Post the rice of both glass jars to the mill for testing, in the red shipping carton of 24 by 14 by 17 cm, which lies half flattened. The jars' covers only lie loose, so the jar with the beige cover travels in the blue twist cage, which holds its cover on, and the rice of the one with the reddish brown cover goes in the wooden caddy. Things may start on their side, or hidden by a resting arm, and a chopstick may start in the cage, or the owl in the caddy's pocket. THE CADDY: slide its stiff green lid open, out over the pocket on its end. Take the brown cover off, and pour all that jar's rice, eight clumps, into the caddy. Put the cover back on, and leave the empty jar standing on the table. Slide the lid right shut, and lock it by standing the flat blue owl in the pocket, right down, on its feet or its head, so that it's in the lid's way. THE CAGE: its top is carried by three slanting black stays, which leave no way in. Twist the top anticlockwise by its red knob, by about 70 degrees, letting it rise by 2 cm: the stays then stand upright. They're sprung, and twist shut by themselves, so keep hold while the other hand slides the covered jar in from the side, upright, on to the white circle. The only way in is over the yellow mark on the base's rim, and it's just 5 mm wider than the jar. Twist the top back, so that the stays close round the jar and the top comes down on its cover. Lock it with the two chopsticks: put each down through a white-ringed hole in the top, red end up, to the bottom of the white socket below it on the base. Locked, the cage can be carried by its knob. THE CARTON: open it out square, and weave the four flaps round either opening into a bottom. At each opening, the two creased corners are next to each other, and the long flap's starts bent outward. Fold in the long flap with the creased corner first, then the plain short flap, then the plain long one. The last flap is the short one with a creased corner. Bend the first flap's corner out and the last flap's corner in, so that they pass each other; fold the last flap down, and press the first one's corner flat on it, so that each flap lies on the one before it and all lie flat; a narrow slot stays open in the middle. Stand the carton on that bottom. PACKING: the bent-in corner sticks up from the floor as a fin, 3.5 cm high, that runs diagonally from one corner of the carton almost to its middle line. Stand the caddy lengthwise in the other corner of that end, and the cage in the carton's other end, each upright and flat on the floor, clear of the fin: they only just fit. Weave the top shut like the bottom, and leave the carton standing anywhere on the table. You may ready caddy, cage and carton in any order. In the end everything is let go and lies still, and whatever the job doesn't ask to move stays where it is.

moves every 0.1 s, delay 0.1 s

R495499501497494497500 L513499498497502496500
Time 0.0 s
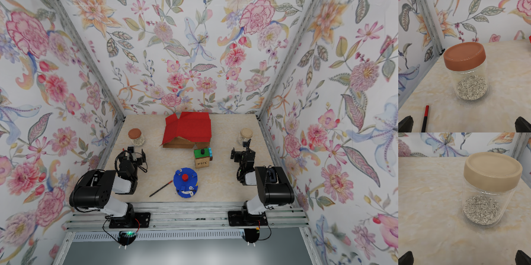C551 R569700377512533594599494489095 L398691369475513596595521522095

R491497501495488493500 L526497497495503493500
R482493502492478488500 L547493493491506487495
R475485505491470484500 L557494490486507484495
R469483505490464483495 L561499484479507483488
R466488501488460482495 L559507479473506486491
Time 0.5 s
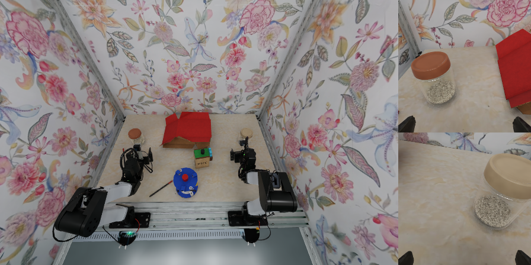C551 R565698378498539592598483509094 L417684368490518598599510508088

R464493493486457484493 L554513471469506490486
R462495488485455486495 L551514465467506493490
R460491483487454490492 L546509459467505496486
R458488479489452493494 L543502455468505498491
R458487474489452498492 L539498450469505501488
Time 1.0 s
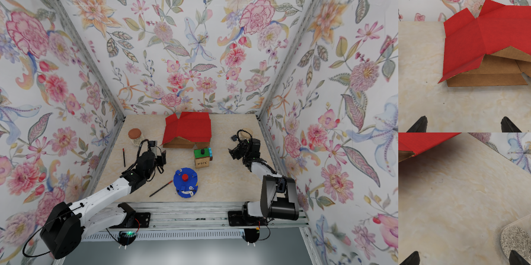C551 R554692379465554577577470556082 L446679359512545588599494489067

R457488470489451502495 L535498446469505504492
R457488466488452509494 L532501443468505508493
R456486462488453514500 L530501441468504510500
R456483461488456521500 L529502440468503513500
R456479460488459526500 L529503438469502515500
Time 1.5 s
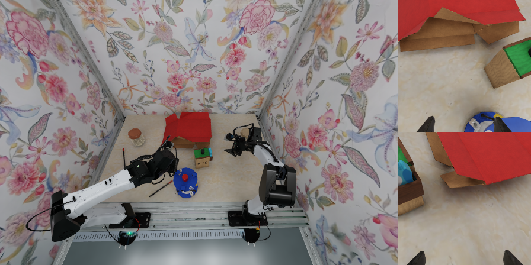C551 R541686374431559541535478591073 L468671340524571566597489477055

R458479464487466530500 L523508443472499516500
R461478467486473531500 L517512449476498517500
R466478472487481528500 L506513460481496516500
R473478477489486524500 L502510469485496514500
R483479484492492518500 L494506480491496510500
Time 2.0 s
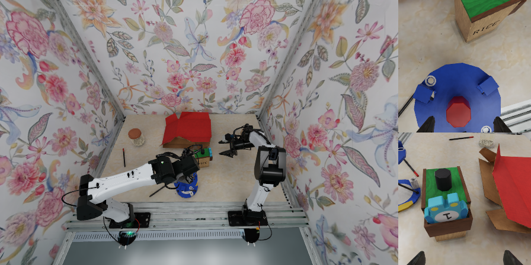C551 R529684367409541504502495600073 L485672322515590541596496474055

R490481489494497513500 L490503488495496507500
R494484491494499509500 L487502493497497505500
R495486494494500507500 L490500496498498504500
R495487495494500506500 L492500497499498504500
R496488496495501506500 L492500498499499503500
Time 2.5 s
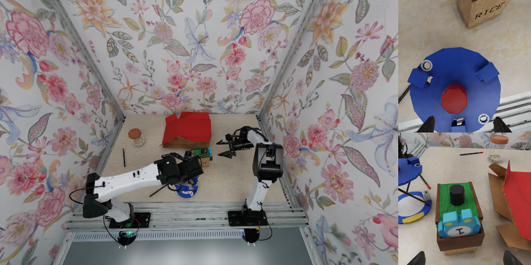C551 R527681364406533498497497600073 L484673319510593536597499476055

R496488497495501506500 L493499498499499503500
R496489497495501505500 L493499498499499503500
R496489497495501505500 L493499498500499503500
R496490497495501505500 L493499498500499503500
R496490497495501505500 L493499499500499503500
R496490497495501505500 L493499499500499503500
R496490497495501505500 L493499499500499503500
R496489497495501505500 L493499499500499503500
R496490497495501505500 L493499499500499503500
R496491496495501505500 L494499499500499503500
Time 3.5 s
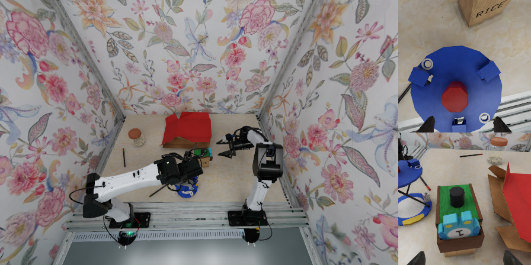C551 R526681364405532498497497600073 L484673319510593536597499476055

R497491496495500504500 L496499499
R497492496495500504500 L498498500
R497493496495500503500
R497493498496500503500
R497493498496500503500
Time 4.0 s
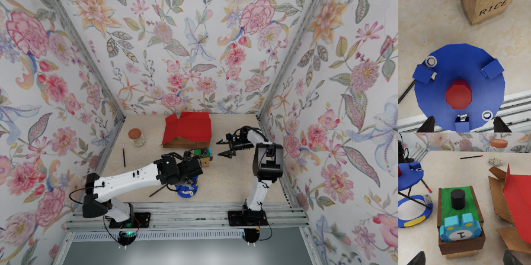C551 R526680364405531498497498600073 L483673318508593535597500477055

R497493498496500503500
R497493498496500503500
R497494498496501503500
R497494498496501503500
R497494498496500503500
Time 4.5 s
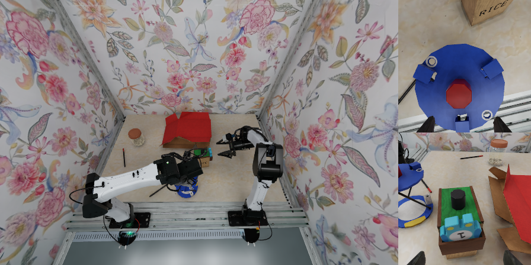C551 R526680364405531498497498600073 L483673318508593536597500477055

R497494498496500503500
R497494498496500503500
R497494498496500503500
R497494498496500503500
R497494498496500503500
R497494498496500503500
R497494498496500503500
R498495498497501503500
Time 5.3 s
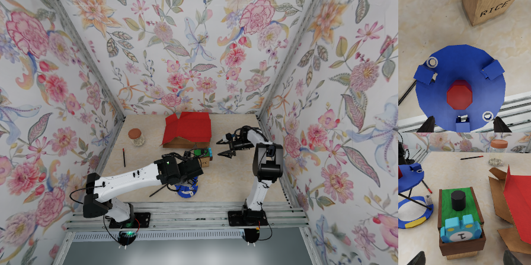C551 R526679364405530498497499600073 L483673318508593536597501477055

R499497499498501502500
hold
hold
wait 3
R492506498 L499509503
R484511497499502500500 L498517505
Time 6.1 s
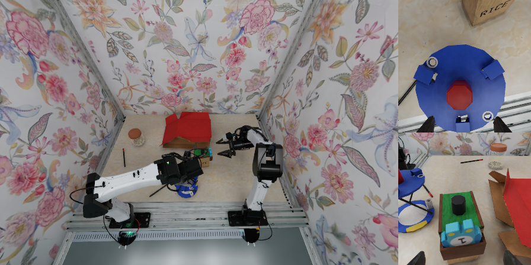C551 R525679364404528498498500600073 L483673318508593536597501477055

R478513497 L496525507
R477508502504503500500 L497527509
R481501509507504500495 L499522510
R484499511506504500495 L501518510501500497500
R491496513506503500492 L502515507501500496500
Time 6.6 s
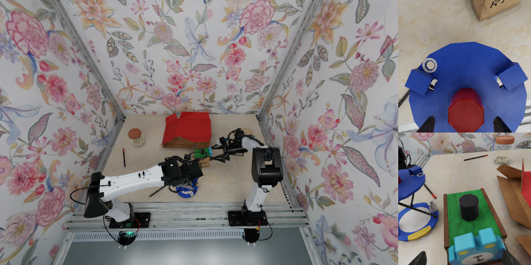C551 R517685360404528497499506600069 L481682320504594535597504477055

R496494512506502500492 L502514507501500496500
R499494508506501500492 L501510506500500497495
R500495505505501500492 L501505505500500497495
R500495504505501500492 L499504503500500498492
R500495503505500500492 L498503502499501499492
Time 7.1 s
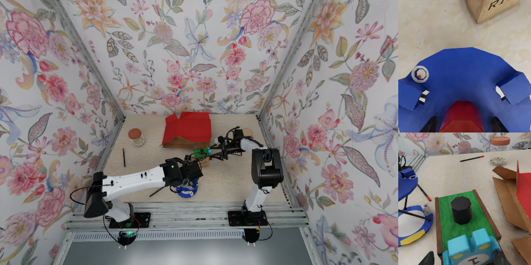C551 R515685362404528499501506600055 L483686321506593536598502478049

R500487502505500500492 L497502502499501499492
R500479502505500500492 L496501501499501500492
R500471502505500500492 L496492501499500500492
R500464503506500500492 L496483501499500500492
R500457503506500500492 L497472502499500499492
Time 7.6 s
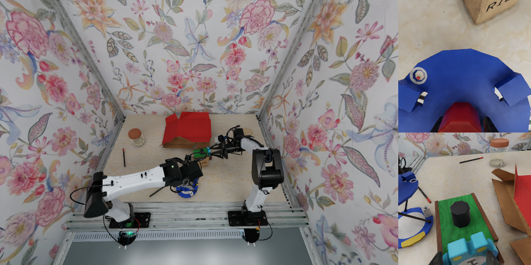C551 R515682362404528499501506600040 L483685321507593536597502478035

R500454501505500500492 L497466501499500499492
R500452500504500500492 L497463501499500500492
R500451499503500500492 L497458503500500499495
R500464498502500499492 L496467503501500499495
R500478497502500499492 L496478504502500498506
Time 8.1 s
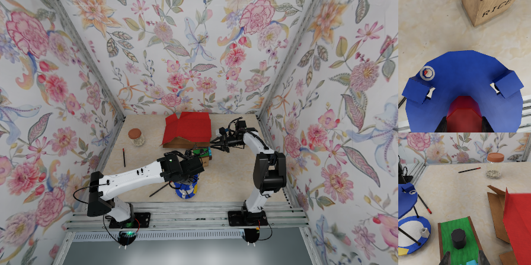C551 R515667364404528500501502600024 L483674320506594534597502477030

R500489496501500499492 L495488504
R500492498502500500492 L496491504
R500492499504500500493 L498490505502500497500
R500492500505500500494 L501490506503500497500
R500492500505500500495 L502490507503500496500
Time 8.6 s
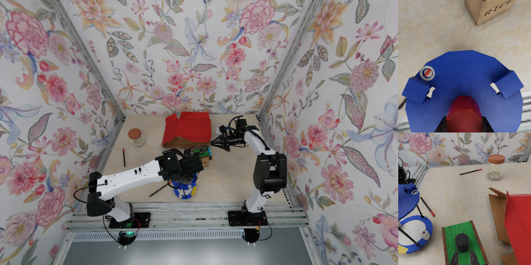C551 R515665363404528499501505600009 L482672320504594533597504477030

R500492500505500500495 L502490507503500496500
R500492500505500500500 L502490507503500496500
R500492500505500500500 L501490507503500496500
R500493501504500500500 L502490507503500496500
R500495501503500500500 L502490506503500496500
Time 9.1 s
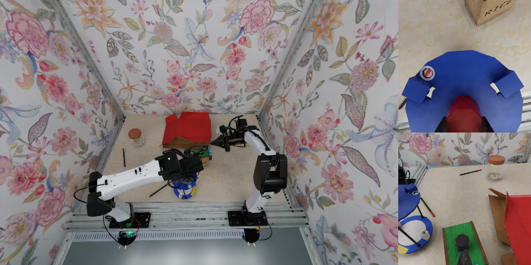C551 R515664363404528500501504600000 L482672320504594533597504477030

R500497501 L502490506503500496500
R500498502 L502490506503500496500
R500498502 L502490506503500496500
R500498502 L502490506503500496500
R500498502 L502490506503500496500
R500498502 L502490505503499496500
R500498502 L503491504503499496500
R500498501 L502492503503500496500
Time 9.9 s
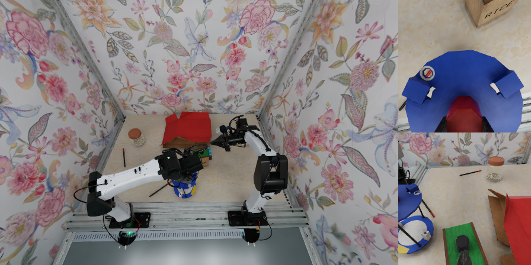C551 R515663362404528500501503600000 L482671321504594533597503477030

L501493502502500497500
L500494502502500497500
L500494502502500498500
L500494502502499498500
L500494502502499498500
L500494502502499498500
L499494502502499498500
L499494502
L499495501
L499495501
L499495502
R501503501501500499511 L495494509502501498490
R502506501501499499511 L490494517502502498490
R504512502500499499531 L482493531502505498490
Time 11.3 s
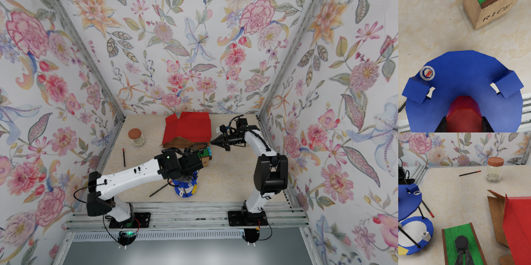C551 R515663363404528500501502600007 L482671322505594534597503477030

R506518502500498500524 L476494538501508498490
R507525503498498500535 L473497541500511498490
R508529503496498500523 L473500539500514499490
R508529503496498500529 L475501536499516499490
R506527502497499500518 L477502534499517498490
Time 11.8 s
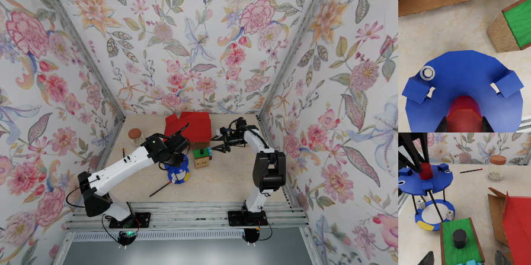C551 R516668363404528498498498600061 L469668340506593535597503475030

R504527501497499500511 L477501532500517497490
R502529500496499500500 L476502532500517496490
R501535500495500500500 L475503530500517495490
R499538500494500500500 L475504529501517495490
R496535499495500500500 L482508525501517495490
